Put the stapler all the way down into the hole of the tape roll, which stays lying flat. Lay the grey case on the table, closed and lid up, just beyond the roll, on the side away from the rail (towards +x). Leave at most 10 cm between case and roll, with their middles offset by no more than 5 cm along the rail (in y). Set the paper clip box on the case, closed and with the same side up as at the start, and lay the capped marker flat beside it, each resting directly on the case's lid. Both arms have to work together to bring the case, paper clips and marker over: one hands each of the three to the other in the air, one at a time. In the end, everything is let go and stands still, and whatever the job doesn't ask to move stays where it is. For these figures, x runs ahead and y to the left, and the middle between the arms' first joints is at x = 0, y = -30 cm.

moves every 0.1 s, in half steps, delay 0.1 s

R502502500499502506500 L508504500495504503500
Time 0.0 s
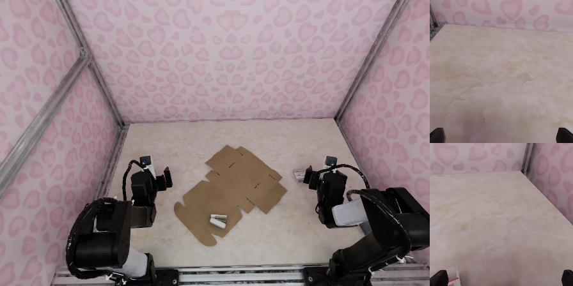C550 R610693376534529589594489468094 L441696376493537593599494510094

R504504501497504513500 L516508500492508508500
R508506500494508526500 L531512499483514516500
R512502499494510536500 L541508501478520521500
R518492500495516548500 L551502500474528529500
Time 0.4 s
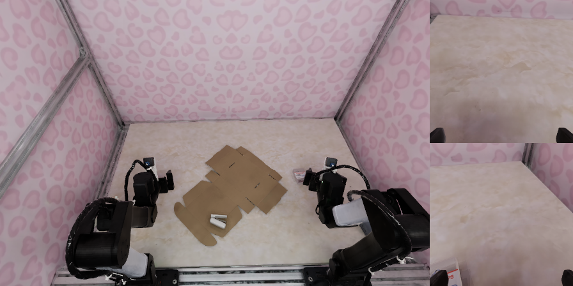C550 R611696375534536587594494466094 L445700374497545589600499504094

R520494497494520555500 L554500496471532534500
R518500490489524560500 L556506485466536539500
R518508481486528563500 L558516474462538540500
R518510471484532565500 L555516464461540542500
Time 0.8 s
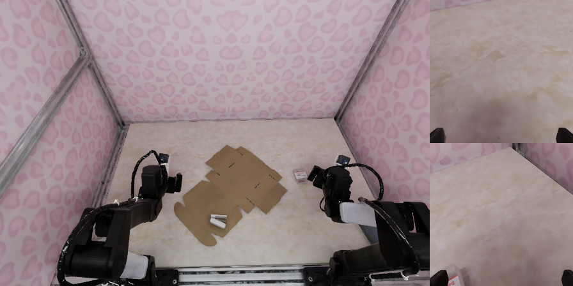C550 R614695374534545583589513457094 L453699374505555583598511486094

R518508465482534566500 L556514458461542542500
R521508458482538566500 L556508450461546544493
R522504454482542566500 L557504446461550544493
R522502446482546566500 L562502438461556544491
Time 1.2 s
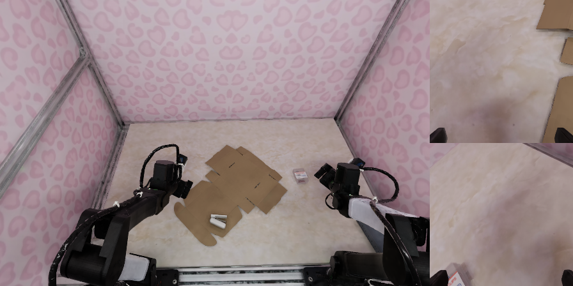C550 R619696369532561573573533440094 L464701368512571569589524460090

R521500440480550564500 L565502436459560544494
R526498434480556564500 L571504426457566545492
R530498427478564565500 L574510419455572545494
R540500417479574567500 L575514407454578548492
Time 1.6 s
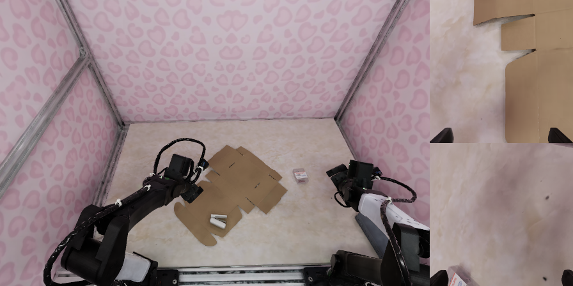C550 R625697360529577557538545419094 L479699359518585549561529426078

R544498408478580565500 L572512397452582548494
R545496401480586562500 L571506389452586548495
R542494398479590560500 L565500384452590548500
R535494393481592558500 L547498386455582545500
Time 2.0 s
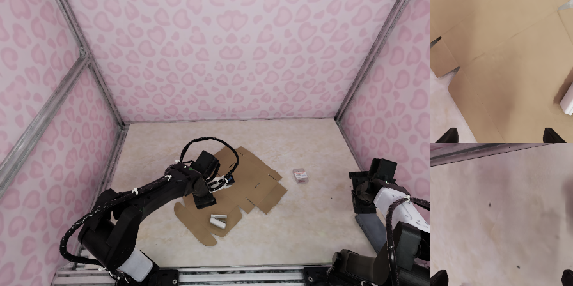C550 R635696346526589538487542410094 L494699347515596524517522404071

R530496390480594556500 L534496389458576541500
R521498388480596556500 L511498407465558535500
R515496388480596554500 L501496424471544527500
R507490389481596552500 L488496447478526520500
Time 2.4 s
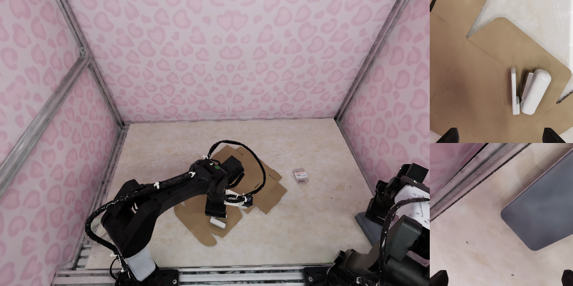C550 R642694331518596520437527428094 L502698336505600508481509402071

R499486389481598552500 L482496465483514514500
R489486400482590547500 L482496475488506511500
R483486410484580545500 L485498481490504509500
R475488430486562536500 L488498482492502508500
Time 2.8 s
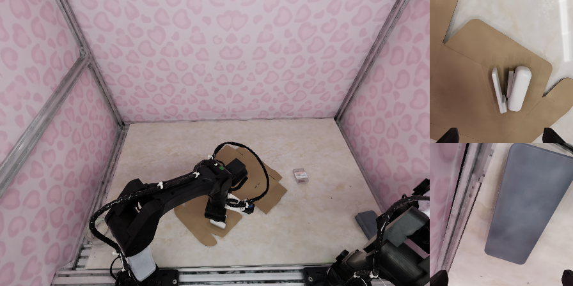C550 R646692317506599510407509464094 L501698334503600504476505403071

R473488445489548531500 L490498484492502508500
R469492466491530523500 L491498486491502506500
R472494478494518518500 L493498489495502503500
R476494487495510514500 L494498493
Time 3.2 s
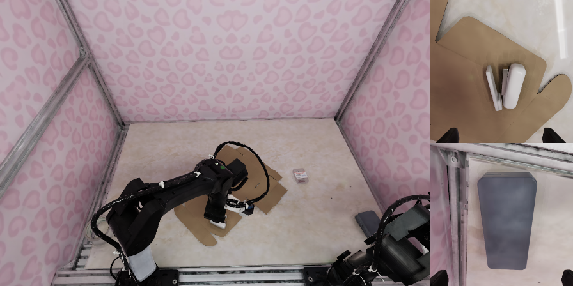C550 R645691312500600506402501482094 L500697332500600501475501403071

R479494489494506512500 L497500497
R481494488494504512500
R481494488494504512500
R483496490496504509500
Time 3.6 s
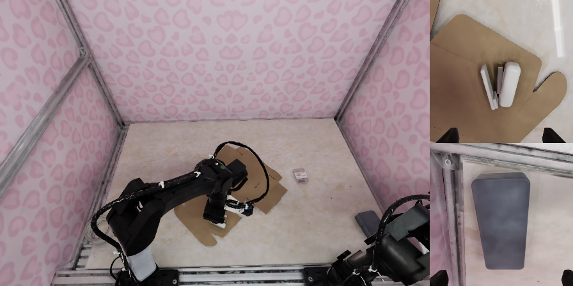C550 R644690312497600506401498483094 L499697332499600500475500403071

R486498493497502507500
R490500494
R495500497
hold
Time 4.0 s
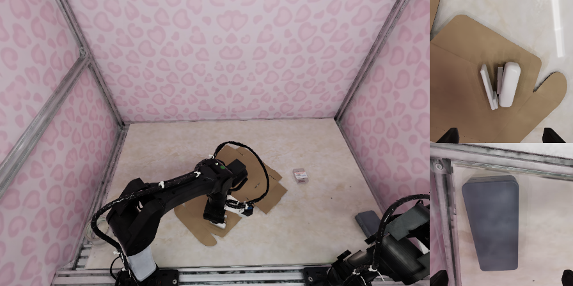C550 R642690311494600505401495485094 L499697332499600500475500403071

hold
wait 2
R514520505499498496500 L507518504
R525540509498496492500 L512538507503498497500
R531570509494494491500 L507566503
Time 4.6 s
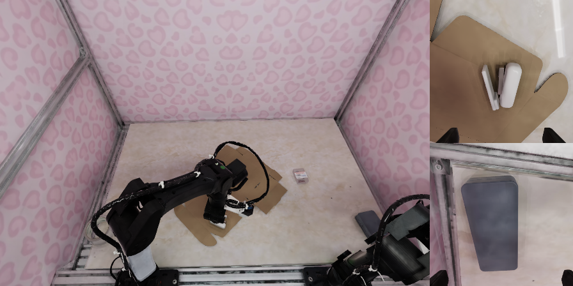C550 R643690311495600505401496485094 L500698332500600501475501403071

R528592504488492494500 L501588496499498502500
R522598499488492494500 L499584496
R516594498488492494500 L504570501
R510578498492492494500 L505548505
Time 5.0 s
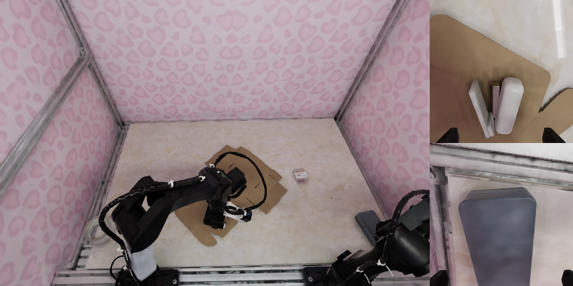C550 R645705311493600500401493484094 L499710331499600500474500403071

R508564498495494495500 L505538505
R508548500497494495500 L505530503
R506538501497494495500 L500526500
R504530499497494495500 L500520498
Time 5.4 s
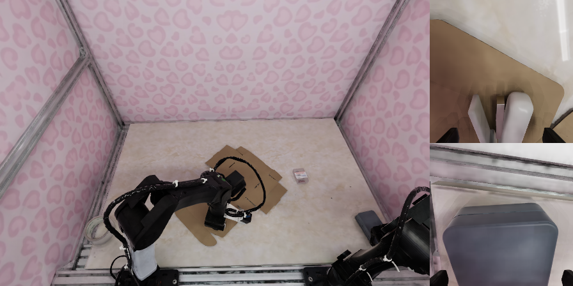C550 R646712311494600499402494484094 L500713332501600502475502403071

R500524498497494497500 L497516497
R497518497495494497500 L495516497497498505500
R495516495496494499500 L495516495497498505500
R492514494496494499500 L495514495497498505500
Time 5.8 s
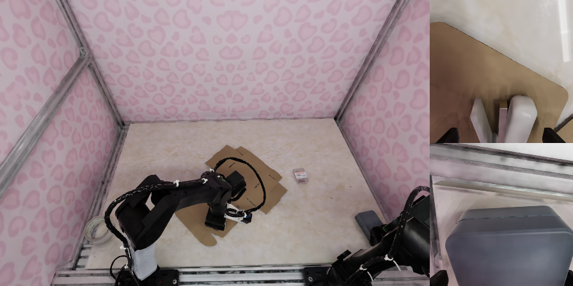C550 R646713311496600500401496484094 L500713332501600502475502403071

R492516494494494501500 L495510497
R492514494494494501500 L497506497
R495510495496496501500 L498504499
R497506497 L498502499
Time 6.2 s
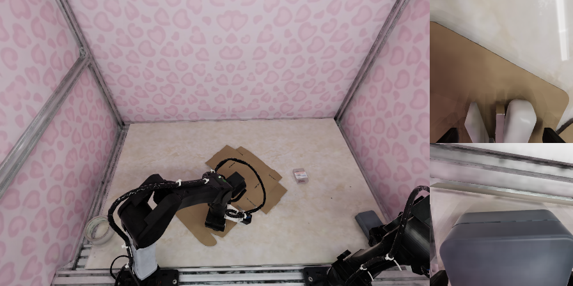C550 R646715311495600498402495482094 L500715331500600501475501403071

R499504496
R500500500
hold
hold
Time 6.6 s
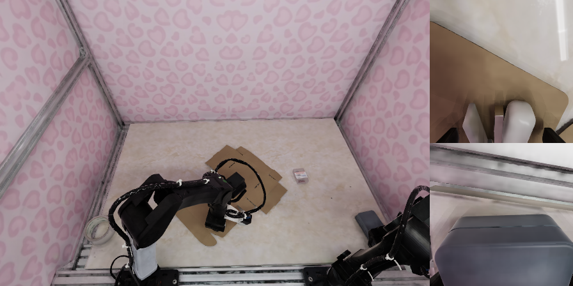C550 R646715310495600498402495481094 L500715331500600501475501403071

R500500500500500500460 L498500500500500500460
R500500500500500500460 L498500500500500500460
R500500500500500500460 L498500500500500500460
R500500500500500500460 L499500502500500500468
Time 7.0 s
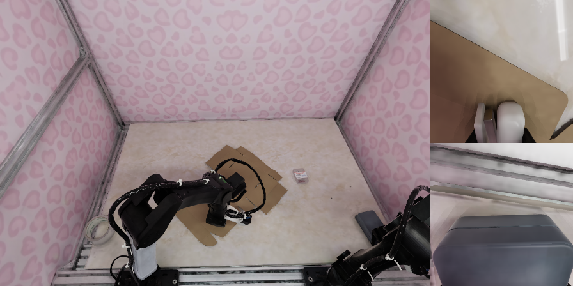C550 R646715310495600498402495481069 L500715331500600501475500403032

R500500500500500500460 L499500502500500500469
R500500500500500500460 L499500502500500500470
L500500500500500500470
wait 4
R500482502 L500480502
R502466501 L502460501
R491434514500490500490 L480430511500494500490
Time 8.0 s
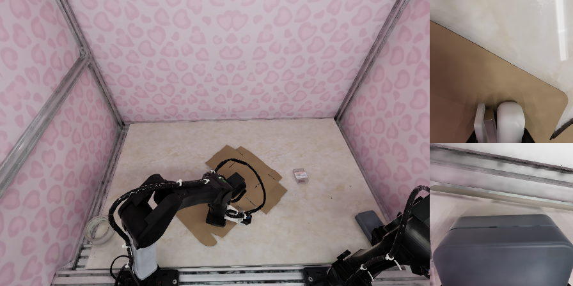C550 R645715310495600497402494481069 L499715331499600500475499403031

R480402527500482500490 L462400523502488500490
R442400559503454497490 L414400535501474498490
R403416576502434500490 L372414540500466500490
R362448577499416506490 L342448527496460501490
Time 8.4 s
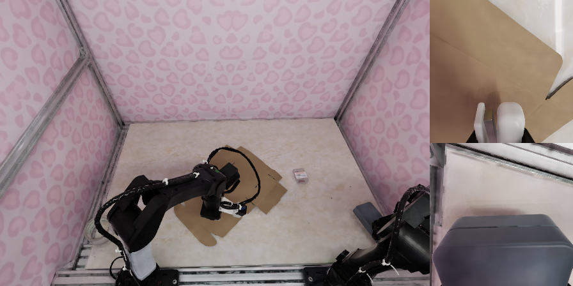C550 R639703319498600496408497460069 L489703336500600501489501401031

R350466570496410509490 L331476507493458504490
R353468563499408504490 L331490488490458502490
R354466563501406504490 L339486486494456501490
R356460560505408503490 L343480485500452498490
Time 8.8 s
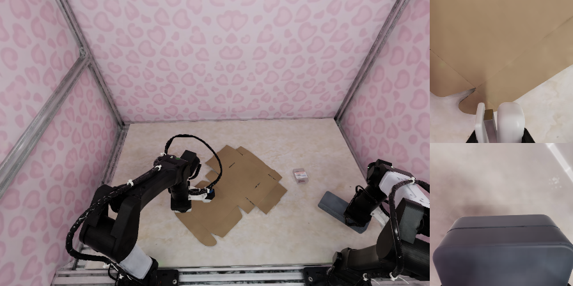C550 R615701330498600491443491418069 L461701338498600496519497402031

R359454564507412503490 L346478483501452498490
R354458561505416503490 L346476474501450498490
R351464555503418503490 L349476470501448498490
R348470544499424502490 L351474461502448500490
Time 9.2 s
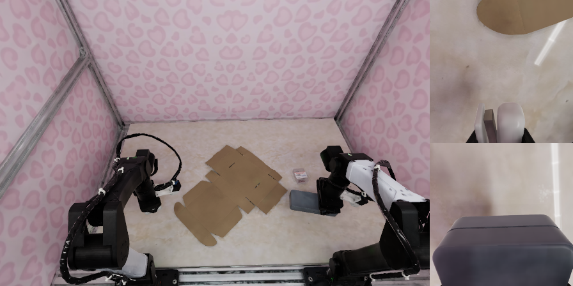C550 R594697339501600493486493401069 L438699336499600497548498412031

R347472540499428502490 L354470456504450499490
R344472536500434502490 L355466452506452501490
R344474536501440504490 L354460454507452503490
R344476528503444503490 L372472454507460503490
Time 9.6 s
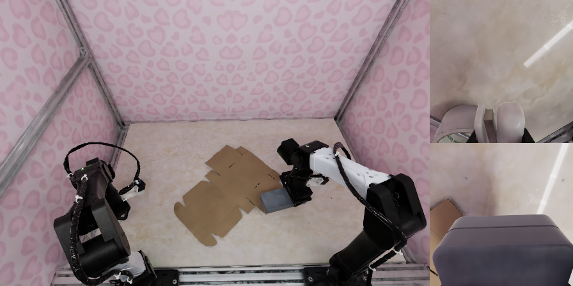C550 R565695348505600493532492406069 L410696326500600498578499438031

R343478524503448503490 L390488452504466501490
R359482512503454503490 L430508463502480500490
R374486507503460503490 L455520482505490503490
R412486502500472502490 L474518502507500504490
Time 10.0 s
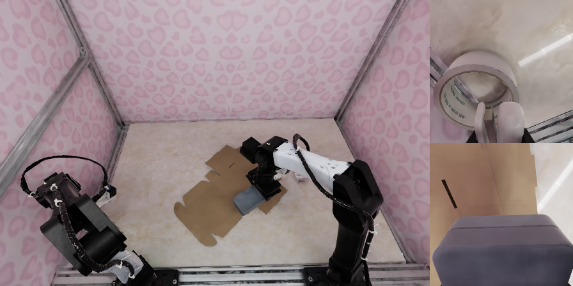C550 R540695351505600496557494418069 L397698318502600497589497454031

R436486500500480502490 L485518508507504504490
R467484501500490502490 L491512504
R488482501 L493506506
R496480501 L495500503
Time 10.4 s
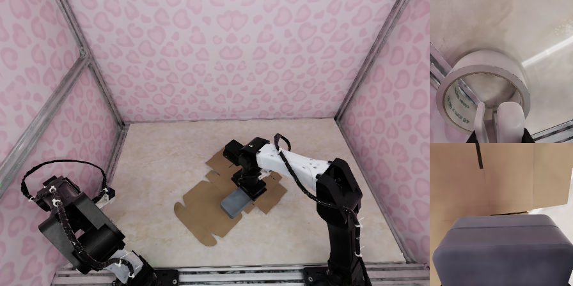C550 R532696351505600496564494423069 L396700319500600499588499453031

R497480503 L497498503
R495480505
R495480505
R495484503
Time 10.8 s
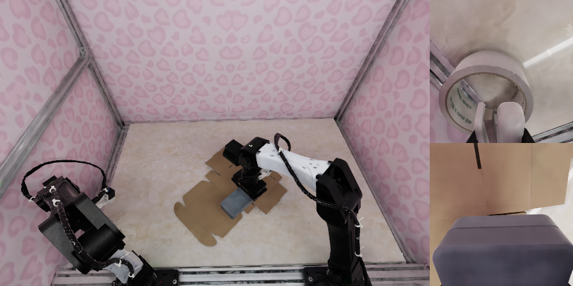C550 R532695351505600497564494423069 L395700319499600499588500452031

R498490500
R500494500
R498494500
R498494500
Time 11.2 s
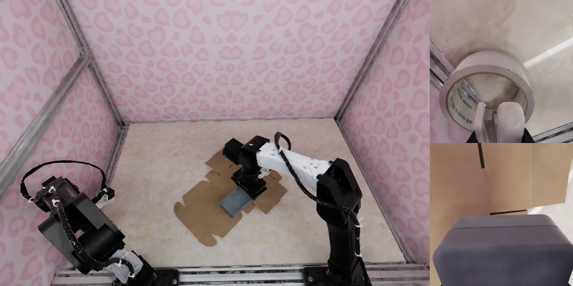C550 R532694351505600497564494424069 L395700319500600500588500452031

R498496500
hold
hold
L490502509
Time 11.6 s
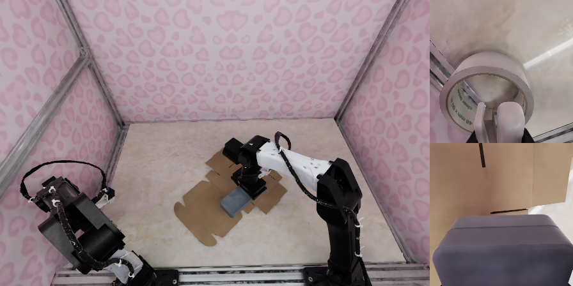C550 R532694351505600497564494424069 L396701319500600500588500452031

L481506517
L481512517
L481516517
L483508514
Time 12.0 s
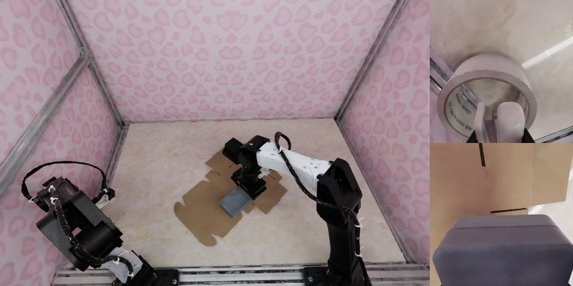C550 R532694351505600496564494424069 L395703320501600499588498452031

L487506513
L490504509
L493504506
L495504505
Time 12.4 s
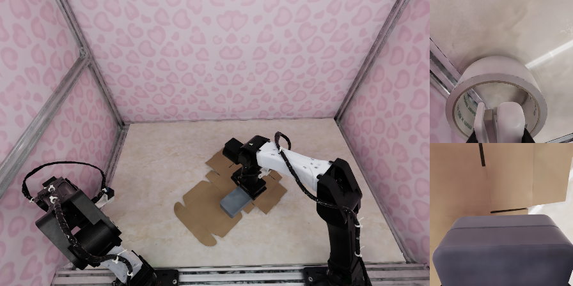C550 R532694351505600496564494424069 L393703321500600501588501452031

L497504505
L497504505
L497502503
L497498503
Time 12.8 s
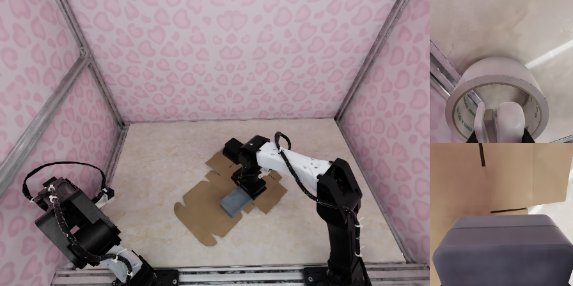C550 R532694351505600496564494424069 L393704321500600500588500452031

L497496505
L497496503
L497496503
L497496503
L497496503
hold
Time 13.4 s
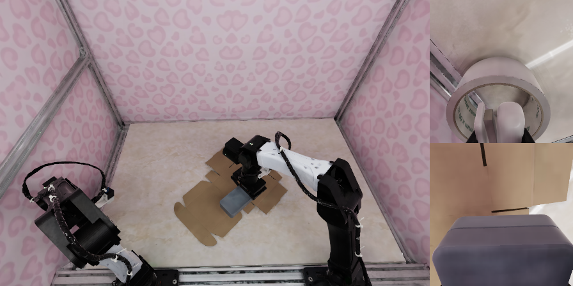C550 R532693352504600497564495424069 L393704321500600500588500452031

hold
hold
L502508500
L502514500
L502516500
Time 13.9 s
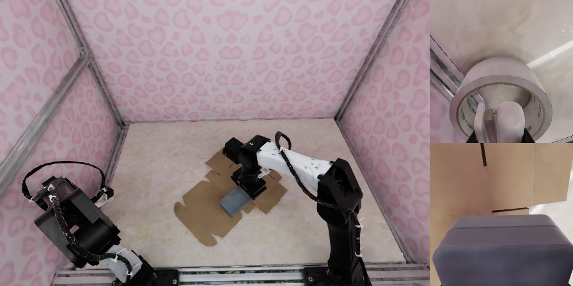C550 R532693352504600497564495424069 L393704321500600501588500452031

L501520498
L505522497
L507524494
L511528493
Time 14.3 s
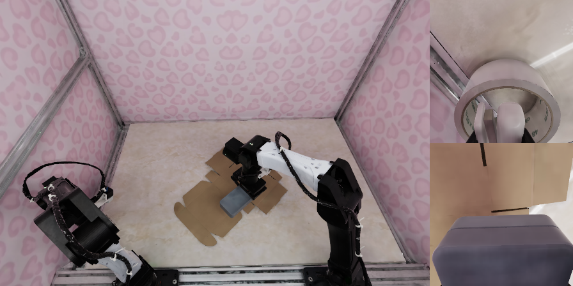C550 R532694351504600497564495424069 L392705322499600501588502452031

L510530491
L510528491
L508528492
L509528494
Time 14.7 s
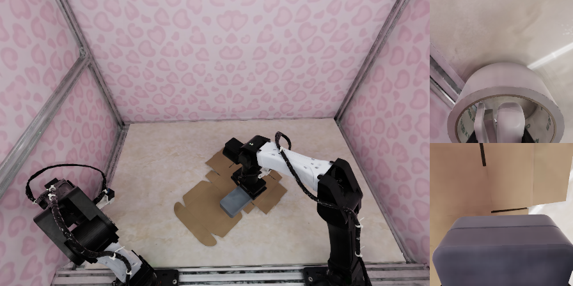C550 R532694351504600497564495424069 L392708322499600501588501452031

L509526494
L511528493
L509528494
L510528491
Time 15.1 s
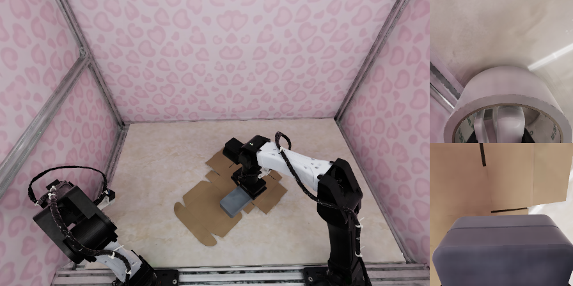C550 R532694351504600497564495424069 L392710322499600501588502452031

L508522492
L508516492
L509512494
L510512491
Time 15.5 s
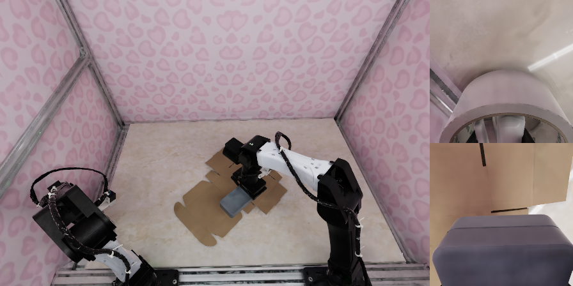C550 R532694351504600497564495424069 L392711322499600501588502452031

L510512491497500497515
L510510491497500497515
L507506496498500499513
L505504497
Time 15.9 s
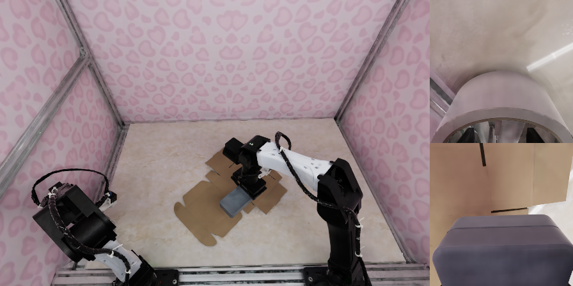C550 R532694351504600497564495424069 L393713321500600500588500452044

hold
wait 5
L500480498
L498462500
L498424500
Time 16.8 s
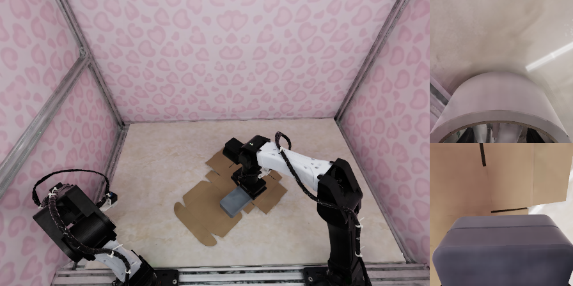C550 R532694351504600497564495424069 L393713321501600500588499452044

L497386503
L543388527505504505500
L596410543505510503500
L650454545504514499500
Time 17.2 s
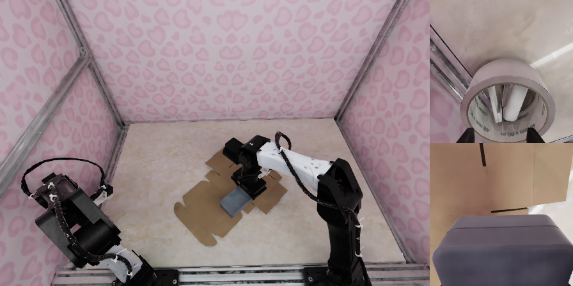C550 R532694351504600497564495424069 L395700324498600502586503450044

L667486539505512497500
L667498529513506495500
L661492536524504496500
L656474546540504495515
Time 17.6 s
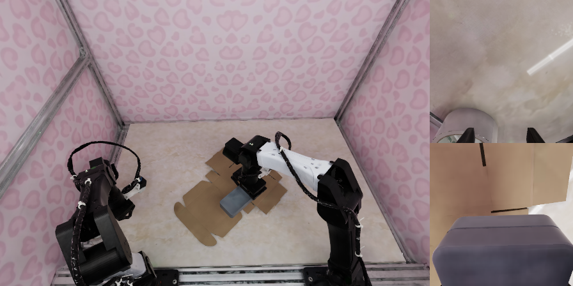C550 R532694351504600497564495424069 L422698331498600505578504437044

L654462554549504491515
L657452548553504479518
L658446545552506469511
L661442530548508460516
